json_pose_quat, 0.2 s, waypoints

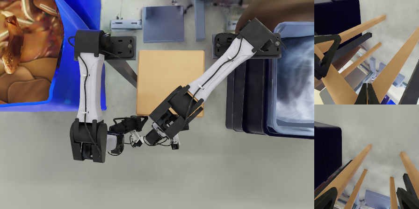R -251 -15 -363, 4 -26 -96, -12 96 -26, 91. L -227 139 -353, 33 -65 -68, 5 74 -67, 2. Camera -248 -2 711, 8 8 -99, 1 -100 -8
{"right": {"position": [-0.251, -0.015, -0.363], "rotation": [0.009, -0.062, 0.989, -0.133], "gripper": 0.091}, "left": {"position": [-0.227, 0.139, -0.353], "rotation": [0.166, -0.036, 0.917, -0.361], "gripper": 0.002}}

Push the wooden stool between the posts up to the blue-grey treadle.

{"right": {"position": [-0.209, -0.022, -0.363], "rotation": [0.051, -0.086, 0.986, -0.134], "gripper": 0.092}, "left": {"position": [-0.203, 0.137, -0.343], "rotation": [0.185, -0.038, 0.915, -0.356], "gripper": 0.003}}
